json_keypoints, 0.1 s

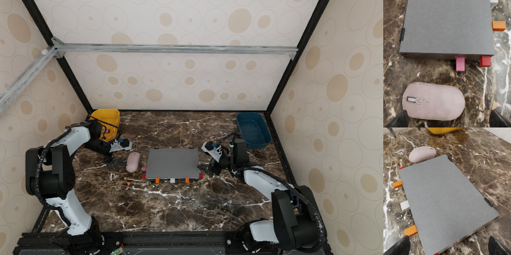R 305 -124 135, 40 78 -48, 89 -46 -1, 81. L 339 237 105, 5 -65 -76, -100 -5 -3, 79. Camera -129 -50 875, 65 -2 -76, -1 -100 2
{"right": {"points": [256.7, -218.0, 192.6, 259.9, -100.7, 136.0, 349.8, -147.7, 134.5]}, "left": {"points": [332.6, 315.1, 195.9, 289.2, 234.9, 103.5, 388.3, 239.4, 106.2]}}

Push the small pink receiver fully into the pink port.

{"right": {"points": [256.7, -218.0, 192.7, 259.6, -100.5, 136.1, 350.2, -147.9, 134.7]}, "left": {"points": [325.0, 319.3, 197.3, 278.2, 237.5, 107.9, 377.8, 242.0, 107.3]}}
